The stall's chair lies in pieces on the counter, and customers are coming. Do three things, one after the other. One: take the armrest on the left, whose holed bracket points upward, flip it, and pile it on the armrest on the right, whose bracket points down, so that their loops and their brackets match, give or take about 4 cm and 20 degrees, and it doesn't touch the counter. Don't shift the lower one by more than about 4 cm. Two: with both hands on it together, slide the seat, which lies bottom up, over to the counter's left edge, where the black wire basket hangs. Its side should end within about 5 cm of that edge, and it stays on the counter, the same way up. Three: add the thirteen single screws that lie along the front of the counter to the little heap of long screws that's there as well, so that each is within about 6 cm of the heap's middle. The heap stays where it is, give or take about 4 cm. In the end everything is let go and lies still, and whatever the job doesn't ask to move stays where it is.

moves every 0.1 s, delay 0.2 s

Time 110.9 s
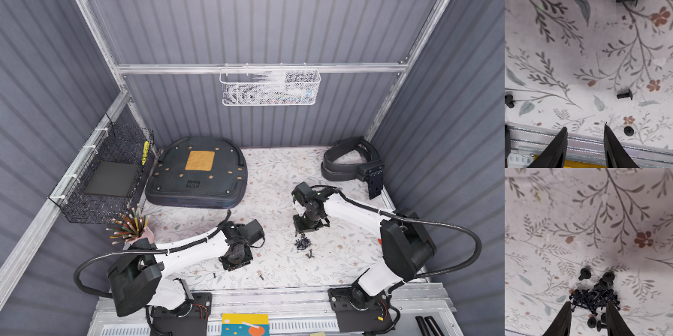C550 R551711340490599500598510519033 L486708309507600499595493531033

R477505494497502497500 L465501489500507502500
R478505494497503496500 L466505489500507503500
R476506493497503495500 L464511487500508503500
R469506494497502495500 L459515486500508504500
R466507491496502494500 L471510489500507502500
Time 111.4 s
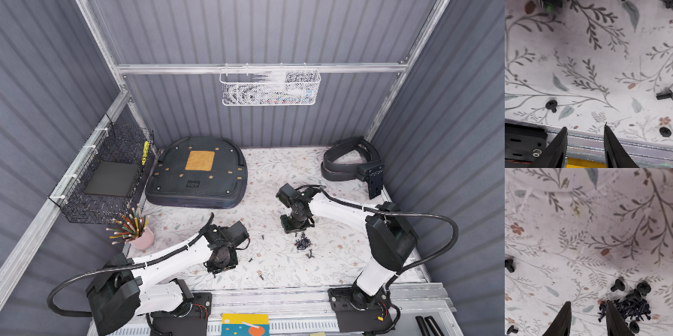C550 R539712341492600501598507519033 L473708307504600500597496525033

R470507491496503494500 L486505494500506501500
R474507492496503493500 L496504496499504500500
R487507492496503494500 L498504497
R492506492496503494500 L499504497
R495506491496502494500 L499504497
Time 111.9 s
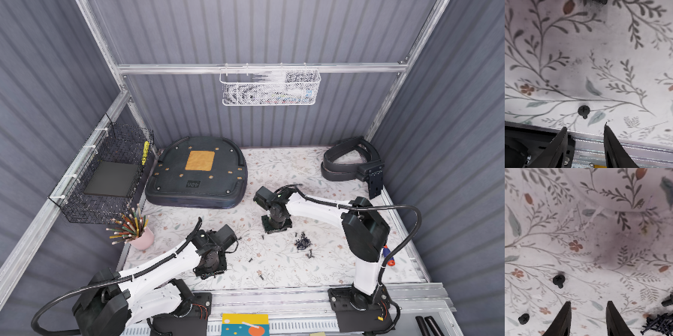C550 R522713341494600502598505519033 L465710304501600500598499519033

R492506492496501494500 L499504497
R493507491496501494500 L499504497
R496507492496501494500 L499504497
R499506492496501494500 L500504497
R500506492496501495500 L499504497
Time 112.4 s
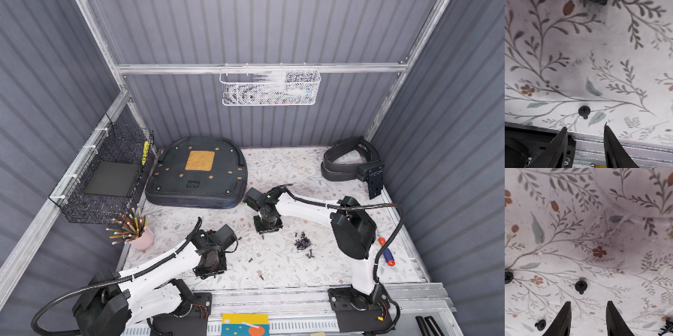C550 R516713341497600501598503518033 L464710305501600500598499519033

R500506492496501495500 L500503497
R499506492496500495500 L500503497
R501506492497500495500 L500503497
R504506492497500495500 L500503497
R507506492496500495500 L500503497
